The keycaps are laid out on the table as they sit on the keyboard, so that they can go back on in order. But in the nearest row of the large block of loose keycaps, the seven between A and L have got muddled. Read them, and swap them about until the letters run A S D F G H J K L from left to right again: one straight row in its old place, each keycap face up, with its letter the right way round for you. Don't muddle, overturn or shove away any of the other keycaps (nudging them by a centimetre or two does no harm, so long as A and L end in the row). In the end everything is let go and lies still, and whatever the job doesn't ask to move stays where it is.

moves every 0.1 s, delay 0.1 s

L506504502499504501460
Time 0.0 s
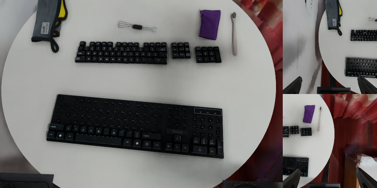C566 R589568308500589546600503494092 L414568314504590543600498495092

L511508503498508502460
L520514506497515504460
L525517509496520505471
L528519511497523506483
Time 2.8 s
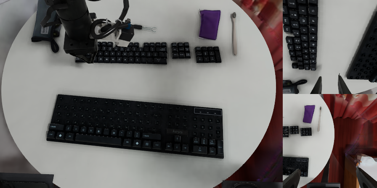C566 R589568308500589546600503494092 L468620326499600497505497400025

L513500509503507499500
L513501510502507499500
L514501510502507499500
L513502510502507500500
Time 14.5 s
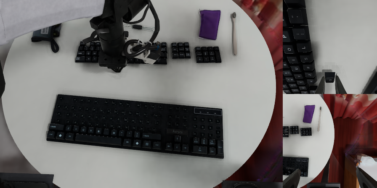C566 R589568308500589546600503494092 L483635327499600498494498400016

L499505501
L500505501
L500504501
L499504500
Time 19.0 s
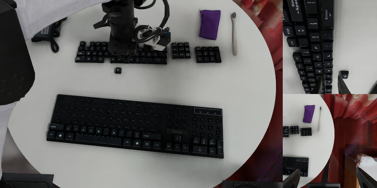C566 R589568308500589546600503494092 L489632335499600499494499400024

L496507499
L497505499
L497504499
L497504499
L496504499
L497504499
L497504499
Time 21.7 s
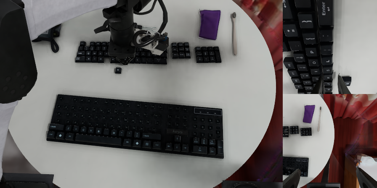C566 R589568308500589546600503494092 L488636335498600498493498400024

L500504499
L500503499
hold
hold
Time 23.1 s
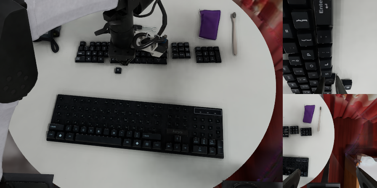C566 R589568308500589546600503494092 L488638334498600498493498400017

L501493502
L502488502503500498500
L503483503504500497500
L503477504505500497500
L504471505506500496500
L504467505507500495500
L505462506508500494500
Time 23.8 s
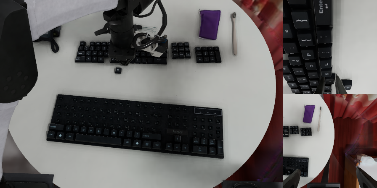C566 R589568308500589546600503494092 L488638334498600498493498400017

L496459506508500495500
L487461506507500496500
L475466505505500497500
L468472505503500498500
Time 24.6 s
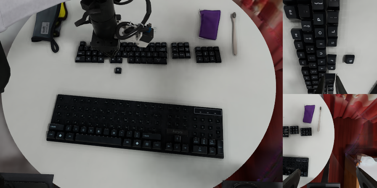C566 R589568308500589546600503494092 L479631337500600500495500400017

L489483500502501499500
L495488499502502500500
L498488498
L498491498501501500500
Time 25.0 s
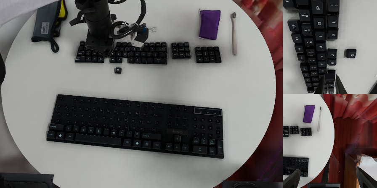C566 R589568308500589546600503494092 L476631337499600499495499400017

L498494498
L498495498500501500500
L497497496
L497499497499501501500
L497500496
L498501497
L498501497
L497502497
L498502497
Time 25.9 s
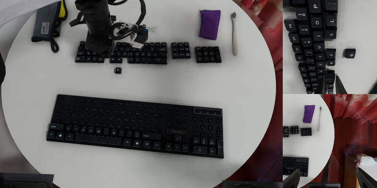C566 R589568308500589546600503494092 L476632337499600499494499400017

L498501498
L498501498
L498500498
L498500498
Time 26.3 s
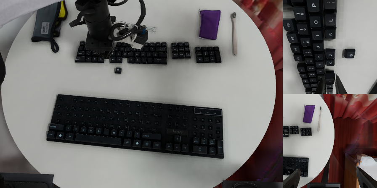C566 R589568308500589546600503494092 L475632336499600498494498400017

hold
hold
hold
L500498501
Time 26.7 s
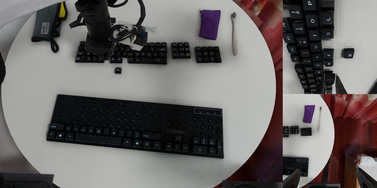C566 R589568308500589546600503494092 L475633336498600497494497400017

L500498501
L500498501
L500498501
L500498501
L500498501
L500498501
L500502501
L499506500
L499506499
L499503499
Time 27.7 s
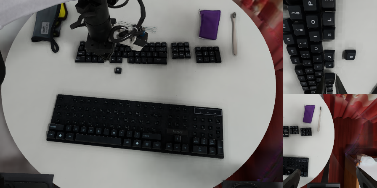C566 R589568308500589546600503494092 L475634336499600498493498400017

L499501500
hold
hold
L500500501
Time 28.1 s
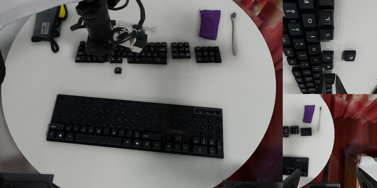C566 R589568308500589546600503494092 L475634335498600498493497400017

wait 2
L500502501
L500505500
L499507500
L499507499
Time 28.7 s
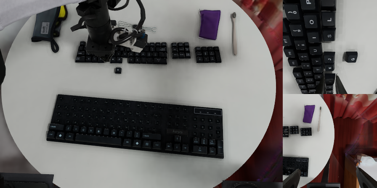C566 R589568308500589546600503494092 L475635336499600498493498400017

L499507500
L499508500
L499508499
L499506499
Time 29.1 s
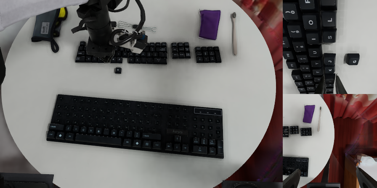C566 R589568308500589546600503494092 L475636336499600499493499400017

L499506498
L499506499
L499505499
L499505499
L499505499
L499505499
L499505499
L499504499
L499502499
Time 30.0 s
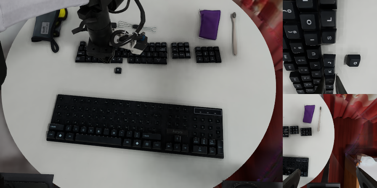C566 R589568308500589546600503494092 L475637336499600498493498400017

hold
hold
hold
L500500500500500500514
L500500500500500500507
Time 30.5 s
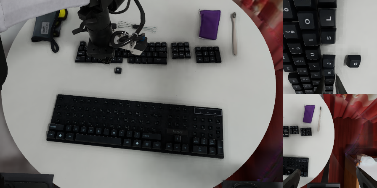C566 R589568308500589546600503494092 L475638336498600498493498400019

hold
hold
hold
hold
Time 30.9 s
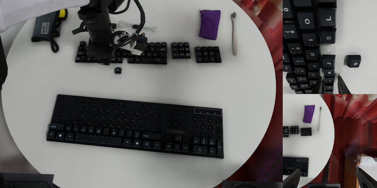C566 R589568308500589546600503494092 L475638336498600498493498400024

hold
L501496501
L502493503502500499500
L502488504503500498500
L503483504504500498500
L503477505505500497500
L503470506506500496500
L506466505506500496500
L509462505506500496500
L518462504506500496500
L527463505507500496500
L531471503505499496500
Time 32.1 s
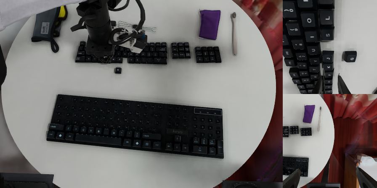C566 R589568308500589546600503494092 L476634336498600498493498400024

L531480499503499497500
L523489499
L514500499500498500500
L509504500499498500500
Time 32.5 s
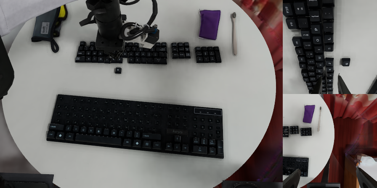C566 R589568308500589546600503494092 L483630335500600501493501400024

L507500501
L507498502500499499500
L508498502
L507498502
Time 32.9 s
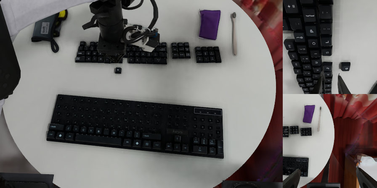C566 R589568308500589546600503494092 L482633335498600498493498400024

L507499501
L506500500500499500500
L506501500
L506502500
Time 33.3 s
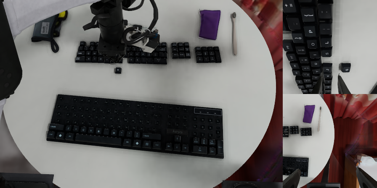C566 R589568308500589546600503494092 L482634335497600498494497400024

L507499501
L507497501
L507497501
L507497501
L507497501
L507498501
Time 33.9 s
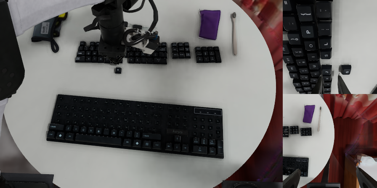C566 R589568308500589546600503494092 L482635334497600497494497400024

L506497501
L505497502
L503497503
L502497503
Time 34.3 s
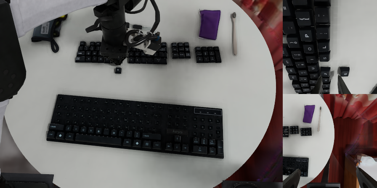C566 R589568308500589546600503494092 L483635334497600497494497400024

L502498502
L501499502
hold
hold
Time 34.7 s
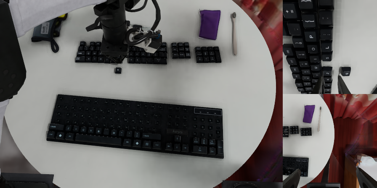C566 R589568308500589546600503494092 L484634335498600498494498400024

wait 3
L500502500
L500505500
L499506499
L498506497
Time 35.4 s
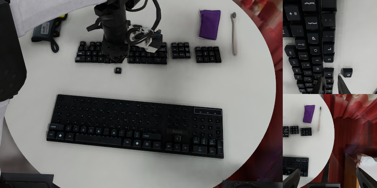C566 R589568308500589546600503494092 L485635335499600499494499400024

L497506496
L497506495
L497506495
L497505495
L496505495
L497505495
L497507495
L497507497
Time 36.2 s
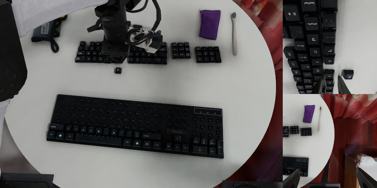C566 R589568308500589546600503494092 L484636335498600499494499400024

L499506498
L499506498
L499505498
L499504498
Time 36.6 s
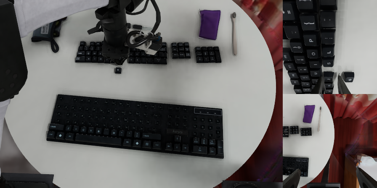C566 R589568308500589546600503494092 L484637335498600499494499400024

L499502498
L499502499
L499502499
L499502498
L499502499
hold
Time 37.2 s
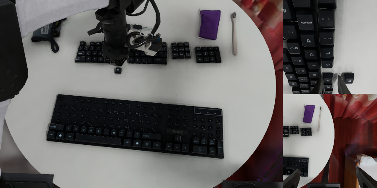C566 R589568308500589546600503494092 L484638335498600498494498400024

hold
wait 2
L500500500500501500495
L500500500500501500495
L500500500500500500494
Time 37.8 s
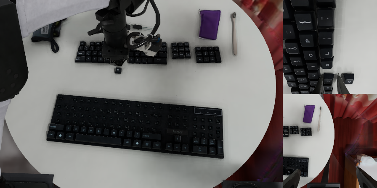C566 R589568308500589546600503494092 L484638335498600498494498400021

L500499500500500500494
L500500500500500500494
L500499500500500500494
L500499500500500500495
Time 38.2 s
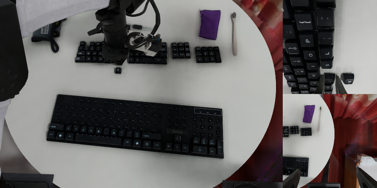C566 R589568308500589546600503494092 L484638335498600498494498400017

L500500500500500500495
L500497500501500499507
L501493501
L501489502502500498500
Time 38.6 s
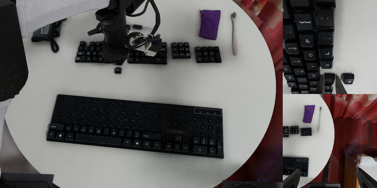C566 R589568308500589546600503494092 L484638335498600498494498400017

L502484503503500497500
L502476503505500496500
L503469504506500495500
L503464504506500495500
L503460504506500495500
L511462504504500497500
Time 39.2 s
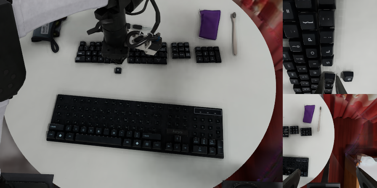C566 R589568308500589546600503494092 L484636335498600499494499400017

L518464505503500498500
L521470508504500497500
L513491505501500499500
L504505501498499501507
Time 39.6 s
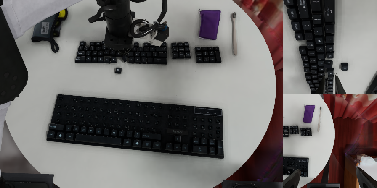C566 R589568308500589546600503494092 L488627335500600501492501400014

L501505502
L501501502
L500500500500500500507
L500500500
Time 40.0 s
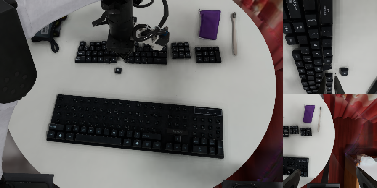C566 R589568308500589546600503494092 L488631335498600498492498400011

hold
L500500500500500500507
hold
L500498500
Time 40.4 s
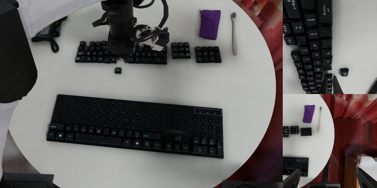C566 R589568308500589546600503494092 L488632335497600498492498400008

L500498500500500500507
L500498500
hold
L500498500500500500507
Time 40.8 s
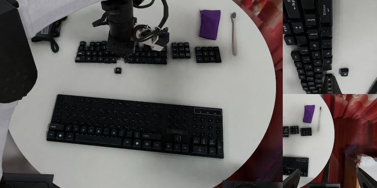C566 R589568308500589546600503494092 L488632335497600498492498400005

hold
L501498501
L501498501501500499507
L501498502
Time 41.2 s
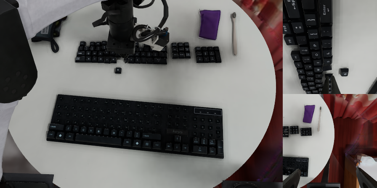C566 R589568308500589546600503494092 L488632335497600498492498400003

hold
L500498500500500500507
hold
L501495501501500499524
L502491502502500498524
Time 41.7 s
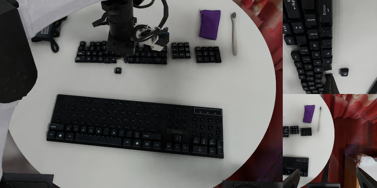C566 R589568308500589546600503494092 L488632335497600498492498400005

L501485502503500498513
L502479502504500497500
L502480504504496500500
L502482505504493503500
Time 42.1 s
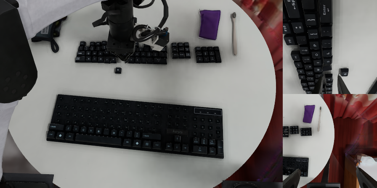C566 R589568308500589546600503494092 L488632335497600498492498400023

L503486508504488506500
L502498507502485510500
L500511505499484511500
L499516505499486511500
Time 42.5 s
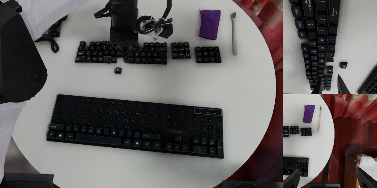C566 R589568308500589546600503494092 L489626336491600499501499400023

L499513505500488509500
L500508505502492505500
L501506504502495503500
L500504502502497502500
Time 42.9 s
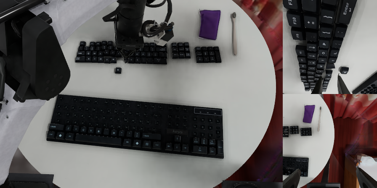C566 R589568308500589546600503494092 L489631336483598495511497401023

L500506502501498501500
L500506500
L499507499
L499507499
L499507499
